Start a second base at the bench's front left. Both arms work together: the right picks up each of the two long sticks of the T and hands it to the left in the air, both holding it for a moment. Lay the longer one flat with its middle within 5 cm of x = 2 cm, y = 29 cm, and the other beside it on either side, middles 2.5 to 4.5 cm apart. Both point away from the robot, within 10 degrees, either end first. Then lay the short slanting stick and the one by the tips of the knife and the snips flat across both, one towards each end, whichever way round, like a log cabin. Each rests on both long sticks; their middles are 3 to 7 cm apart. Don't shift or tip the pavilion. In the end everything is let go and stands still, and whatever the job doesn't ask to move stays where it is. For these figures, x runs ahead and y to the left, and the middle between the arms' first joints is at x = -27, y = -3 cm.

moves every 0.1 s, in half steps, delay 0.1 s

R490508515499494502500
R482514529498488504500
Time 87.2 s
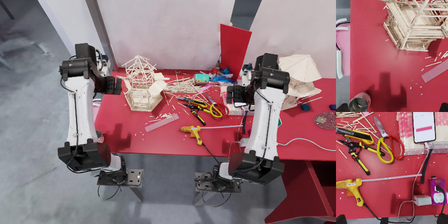C556 R575642362504589545600499493095 L439640373504587549600500493094

R469526552497480505480
R457534568498474510480
R449536575499470511489
R464526554500478509500
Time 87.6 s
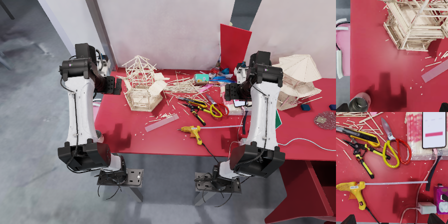C556 R572646370498590543600502501076 L439640373504587549600500493094

R460524552503476508460
R454526556503474508460
R444534566500468509472
R455532554500474509491
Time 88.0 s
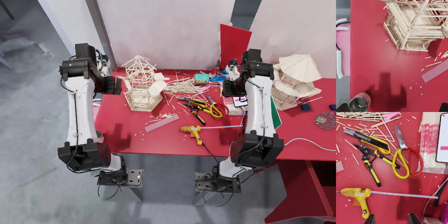C556 R566651378491590543599505511034 L439640373504587549600500493094

R455530554502474510490
R451524556505474509494
R439532564504468511500
R450526554502474510500
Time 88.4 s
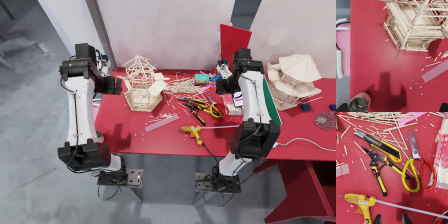C556 R560657386483590539597509522023 L439640373504587549600500493094

R452522555505474509500
R448516557509474509500
R438522566510470511500
R446520552506474510500
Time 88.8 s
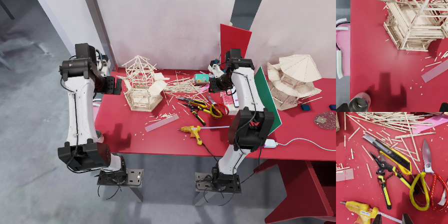C556 R554663394475590537594512533023 L439640373504587549600500493094

R447524550506474510500
R444524553508474511500
R436530560508470511500
R446524548506474510500
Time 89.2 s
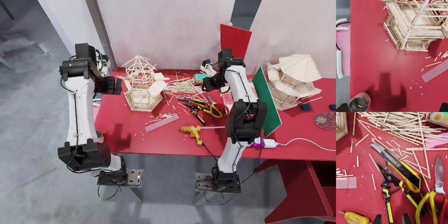C556 R547669402469589534589515543023 L439640373504587549600500493094

R446528548506474510500
R445528547507474512500
R434534555509472513500
R444528542507476512500
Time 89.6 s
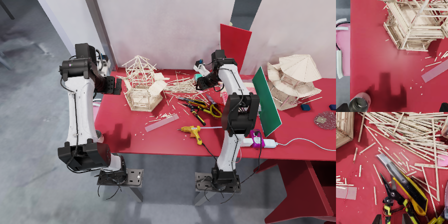C556 R540676410462587532584517552023 L439640373504587549600500493094

R443532541507474512500
R442530543510474511500
R431538551510470511500
R441532536508476511500
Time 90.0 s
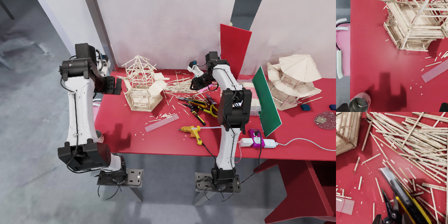C556 R534683416456585530577519561023 L439640373504587549600500493094

R441536536507476512500
R441538536507474512500
R432546545509472513500
R441540532507476512500
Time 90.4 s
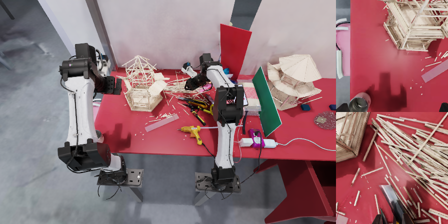C556 R526689423451582528570519568023 L439640373504587549600500493094

R443538522506476512500
R449528520507478512500
R450526525509478513500
R453528520507480512500
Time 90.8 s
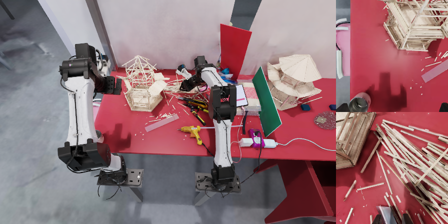C556 R520696427446580526563519575023 L439640373504587549600500493094

R456526514504482511500
R462518511505486509500
R465512508503486508500
R469512505503488508500
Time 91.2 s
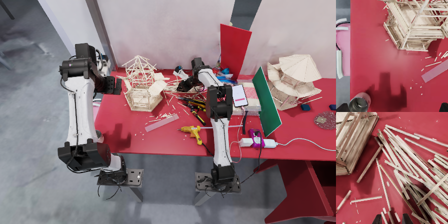C556 R516701430442578524559519579023 L439640373504587549600500493094

R471514504503488508500
R471518500500488509500
R471520501500488509500
R471518501499488506500
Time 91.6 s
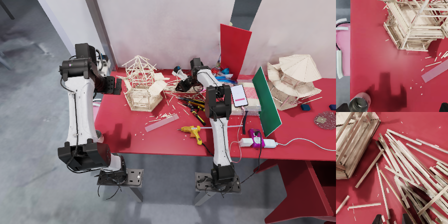C556 R514702431441577524557518580023 L439640373504587549600500493094

R474512499499490506500
R479506497499492506500
R483502494499492506500
R483504494497492505500
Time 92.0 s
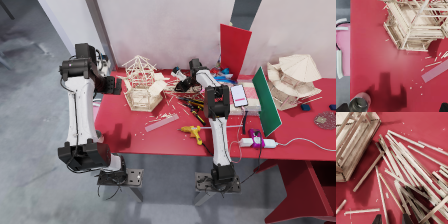C556 R513703432440576524555518582023 L439640373504587549600500493094

R483504494497492505500
R484504492497494505500
R485506490496494505500
R485508489496494505500
R485508489496494505500
R485508489496494505500
R485508489496494505500
R485508489496494505500
R485510489496494505500
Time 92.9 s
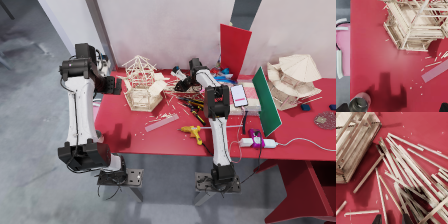C556 R512703432439575524554518582023 L439640373504587549600500493094

R489510490496496503500
R494510493
R498508495
R500508496
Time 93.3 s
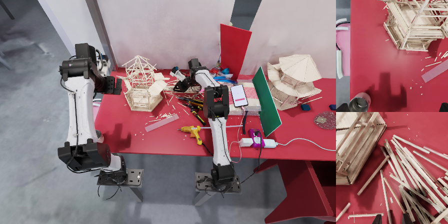C556 R511703432438575523553519583023 L439640373504587549600500493094

R500508496
R500508496
R500508496
R500508496
R502508496
R501506498
R501504498
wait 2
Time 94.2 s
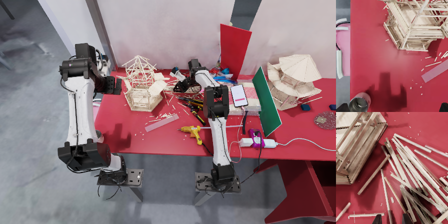C556 R511703431437575522552519583023 L439640373504587549600500493094

hold
R494512495
R488520492497498501500
R483530490
R478528494
R484522497
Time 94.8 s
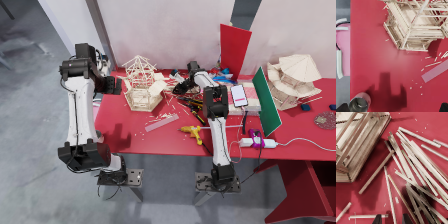C556 R509707429437575520551521583023 L439640373504587549600500493094

R489518504
R495512511
R499512511
R500514509
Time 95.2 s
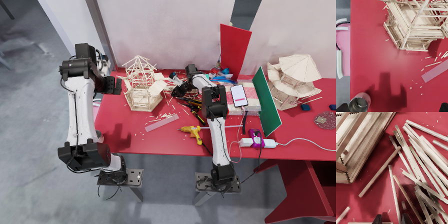C556 R508711428437575519550521584023 L439640373504587549600500493094

R499518506
R499516506
R500520504
R503520504
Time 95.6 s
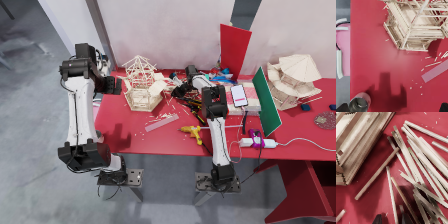C556 R507712429436574521550519585023 L439640373504587549600500493094

R504520500496504498500
R504522500495504497500
R505522498495504497500
R505520498495504497500
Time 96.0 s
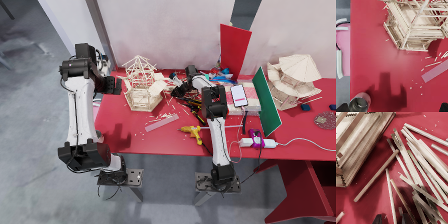C556 R507712429435573521549519585023 L439640373504587549600500493094

R505520498495504497500
R505520498495504497500
R505522498495504497500
R505520498495504497500
R505520498493506497500
R506520496493506497500
R508520497493506497500
R506522496493504497500
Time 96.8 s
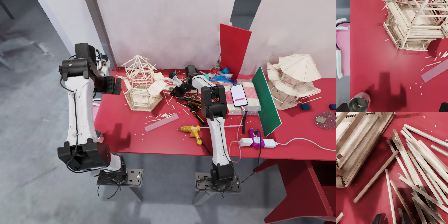C556 R507712429435573521549519585023 L439640373504587549600500493094

R505522494493504497500
R505522494495504497492
R504524491493504497492
R502522490493504497491
R504522486491504496494
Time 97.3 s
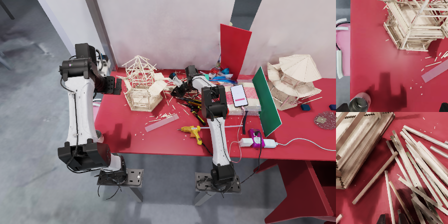C556 R506712430435572522549519585015 L439640373504587549600500493094

R504522486491504496494
R504522486491504496500
R504522486489504495500
R507520486489504495500
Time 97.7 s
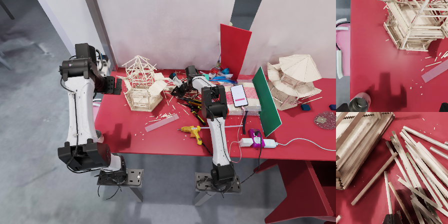C556 R506712430434572523549518585005 L439640373504587549600500493094

R507520486490504493500
R506520487490504493500
R506520487490504493500
R506518487490504493495
R506516487492504494495
R505506494492504494500
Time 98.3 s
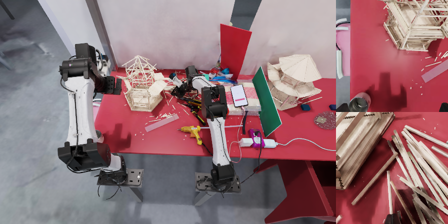C556 R506712430434572522549518585002 L439640373504587549600500493094

R505496498492504494500
R505476504492504494500
R502458510494504495499
R502450510495504496499
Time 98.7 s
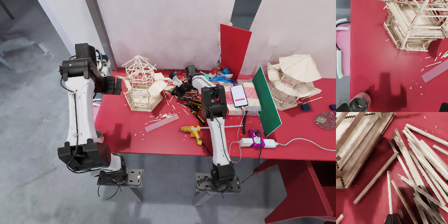C556 R506712430435573520549521585002 L439640373504587549600500493094

R504446506497504496499
R504462502497504496499
R504476500497504496499
R504484502500504496499
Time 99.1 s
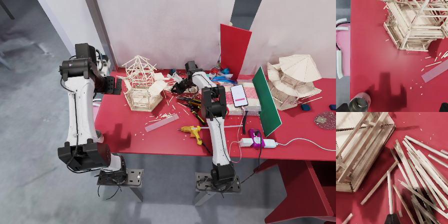C556 R506707431435574519549522584002 L439640373504587549600500493094

R504482506502504496499
R503480508502504496499
R503480508504504497499
R502480510504504497499
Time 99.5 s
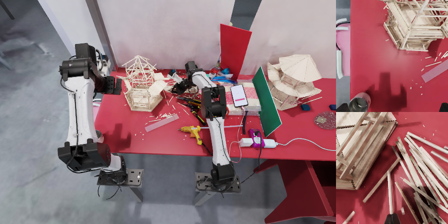C556 R506707430435574518549523584002 L439640373504587549600500493094

R502482510504504497499
R504482511504504497499
R502482510504504497499
R502482510504504497499
R502482510504504497499
R502482510504504497499
R502480510504504497499
R502482510504504497499
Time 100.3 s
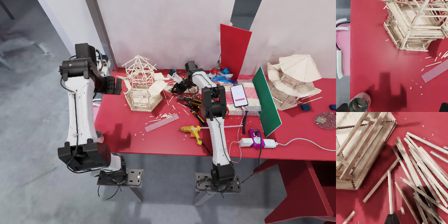C556 R506706430436574518550522584002 L439640373504587549600500493094

R501486507
R503488504
R503488504
R503488504
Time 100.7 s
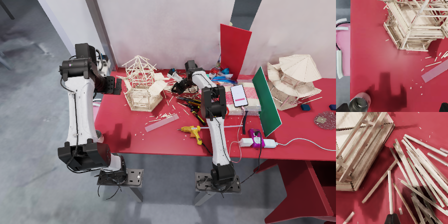C556 R507706431437575519551522583002 L439640373504587549600500493094

R503488504
R501488503
R501488503
R500488504
R501488503
R501488503
R508486502 L507504499502506501500
R517484501 L513510500504512502500
R536474489504498502499 L529522499506526505489
R551464476504496502499 L546528497510538507489
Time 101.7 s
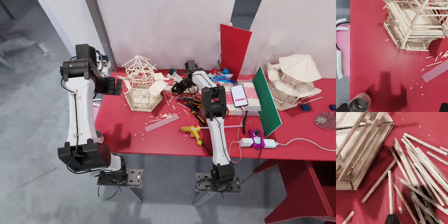C556 R507706430437575519551522583002 L439641373504587548600500491092

R561450456503490504499 L558528499514548507460
R562426445508486506499 L559526501519550507463
R541424455510486507499 L544516505518538504479
R523426442511482510499 L544516505518538504491
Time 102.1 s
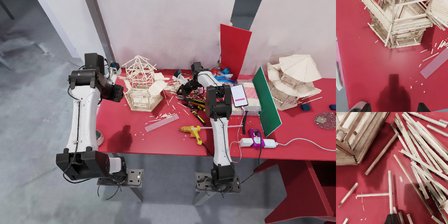C556 R516705424438577516550524583002 L446647371510586550596505472048

R515434432509478509499 L546516506518540504492
R512446428507478508499 L547518504514538502500
R503444424507474508499 L547518503514538502500
R495442418507472508499 L547520503516540503500
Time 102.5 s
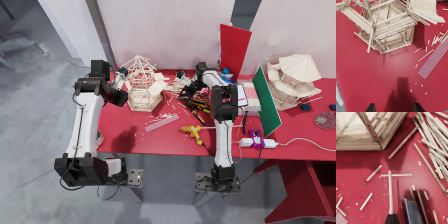C556 R518699415436576512543523587002 L451651371516584552590509457040

R492446419507474508499 L547520500516538503500
R481448414507470508499 L547520498516540503500
R470452413507468508499 L549520499519542502500
R467458416506468507499 L547520498517540501500
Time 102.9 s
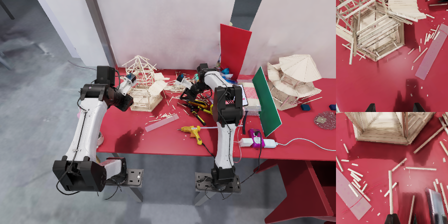C556 R518694405434575506533522592002 L457656371523582553581514443040

R455462412504466506499 L550524497517540501500
R450464410504464506499 L553522496519542502500
R455466417502468505499 L550520497519538502500
R454466414502466505499 L551522495519540502500
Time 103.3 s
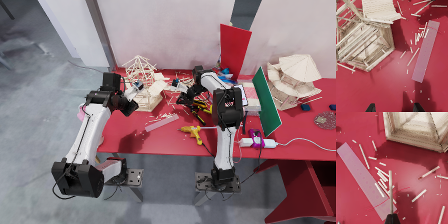C556 R512691394434575496518521596002 L463662369530580552569520430040

R455466412502464505499 L554524494519542502500
R464470423502468505499 L547520494517538501500
R463468418500466504499 L551524491519542502500
R465468415500462504499 L555528491521546501500
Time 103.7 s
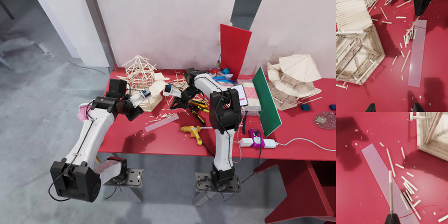C556 R504689383436575486502520598002 L469667368537578551555526421040

R470468415498462504499 L563538484523552502500
R476466420498464504499 L566540483523554502500
R491468445500476504499 L564536486524550500500
R500468467502488505499 L561530493524546500500
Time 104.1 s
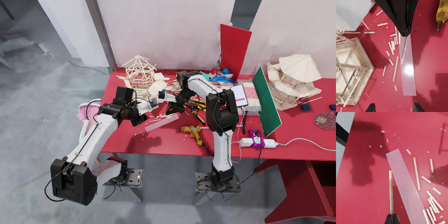C556 R498688373440575474485522597002 L477675365545576547535533412040

R505470480502494505499 L545514499519532498500
R505472485502496505499 L539512507515522496500
R505474485502496505499 L535514514509514495500
R504474486 L532520511504512495500
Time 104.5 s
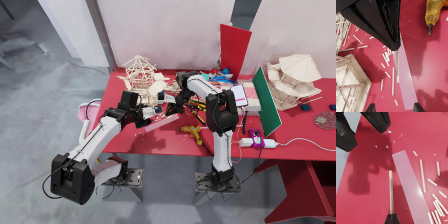C556 R498687372440575472482521596002 L482679365550573546522540411040

R504474486 L528520511503508495500
R504474486 L524516509504506495500
R504474486 L523514508504506495500
R504476486 L521514508
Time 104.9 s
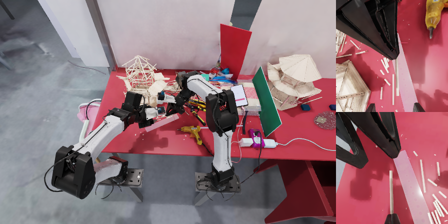C556 R498687371440575472482521596002 L485682367552572545519541411040

R503478488 L516512508
R501486489 L517514506
R500496491 L515514505
R501498494 L514514504
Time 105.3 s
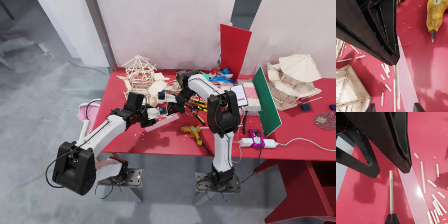C556 R499685371440575473481519596002 L488684368553571545518543411040

R501498494 L508510502
R499496493 L506508501
R499498493 L505506498
R499498493 L504508497
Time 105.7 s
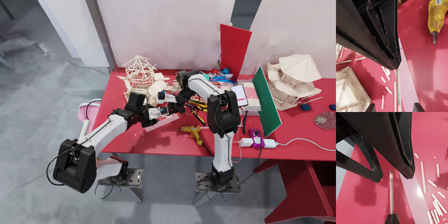C556 R499685371440575473481519596002 L488685369554571546518543412040

R501498494 L504508495
R501498494 L504508495
R501498494 L504508495
R499498493 L504508495
R499498493 L504508495
R499498493 L502508496
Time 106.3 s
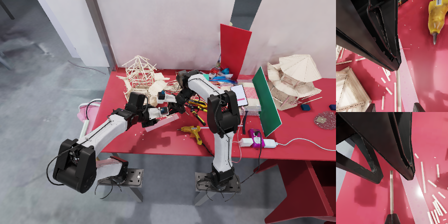C556 R499684371440575473480519596002 L489685369554571546518543412040

R501498494 L501506498
R501498494
R501498494
R500500496
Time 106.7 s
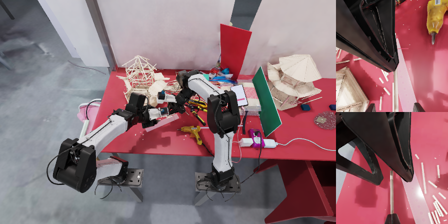C556 R498684370439575473480519596002 L489686369554571545519542411040

R500500496
R500500496
R500500496
R500500496
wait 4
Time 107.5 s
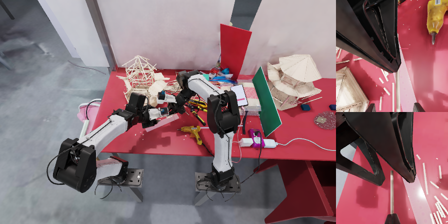C556 R498684370439574472480520596002 L489686369554571545519542411040

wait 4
L503502499498500499487
L504504497498500499487
L504504497500500500483
L504502497500500500489
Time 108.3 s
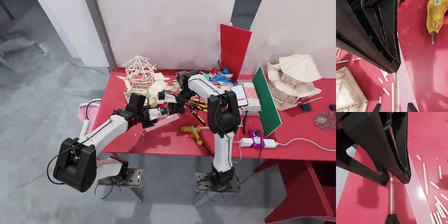C556 R498684370439574472480520596002 L489686368554571545519542411025

L503500499500500500487
L502498501502500501492
hold
hold
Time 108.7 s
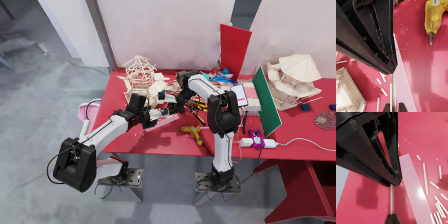C556 R498684370439574472480520596002 L489687368554571544519541411010

hold
hold
L499498502500498500490
L499498502500498500490
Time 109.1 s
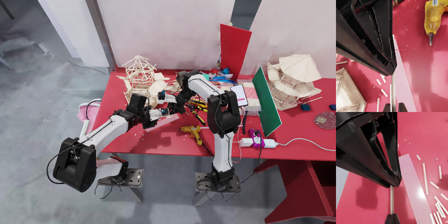C556 R498684370439574472480520596002 L490686368554571544519541411006

hold
hold
hold
hold
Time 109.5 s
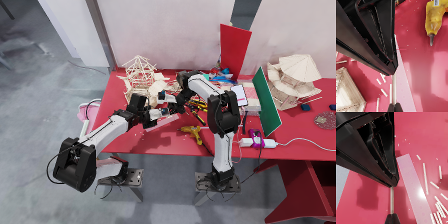C556 R498684370439574472480520596002 L490686368554571545520541411002

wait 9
R502500501498500499515
R502500501498500499515
R500500500498500499511
hold
hold
